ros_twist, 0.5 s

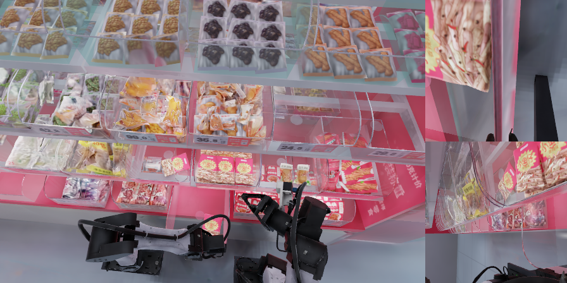R 162 -144 393, 57 74 -35, 0 -43 -90, 91. L 83 24 94, 23 3 -97, -97 -1 -23, 9. Camera -89 -35 1065, 57 3 -82, 9 -100 2

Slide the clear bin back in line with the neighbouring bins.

right_twist: {linear: {x: 0.000, y: 0.000, z: 0.000}, angular: {x: 0.00, y: 0.00, z: 0.00}}
right_gripper: {position: 0.092}
left_twist: {linear: {x: -0.001, y: 0.000, z: -0.001}, angular: {x: 0.00, y: 0.00, z: 0.00}}
left_gripper: {position: 0.003}
